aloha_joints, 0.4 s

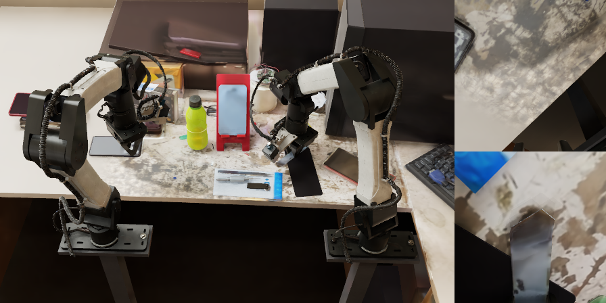R joints 29 110 69 -48 0 -107, 294 -147 15, 1 0 -100, 70 72 0, 20. L joints -12 73 56 -73 0 39, 190 269 125, 0 0 -100, -78 -63 0, 22. Camera -661 4 1019, 69 2 -73, 3 -100 0
[-0.214, 1.275, 0.982, -1.278, -0.002, 0.673, 0.23, 0.512, 1.918, 1.199, -0.841, 0.005, -1.860, 0.22]

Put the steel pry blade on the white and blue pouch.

[-0.214, 1.275, 0.982, -1.278, -0.002, 0.673, 0.23, 0.563, 1.846, 1.273, -0.986, 0.001, -1.713, 0.00]
